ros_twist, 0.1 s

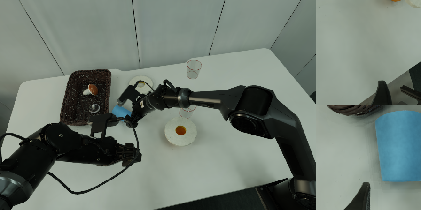R 405 107 79, 36 43 -83, 77 -64 0, 85. L 180 141 217, 6 -52 -85, -33 -82 47, 63. Camera 1 96 711, 55 -13 -83, -22 -98 0

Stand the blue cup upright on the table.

right_twist: {linear: {x: 0.000, y: 0.000, z: 0.000}, angular: {x: 0.00, y: 0.00, z: 0.00}}
right_gripper: {position: 0.084}
left_twist: {linear: {x: 0.000, y: 0.000, z: 0.000}, angular: {x: 0.00, y: 0.00, z: 0.00}}
left_gripper: {position: 0.064}
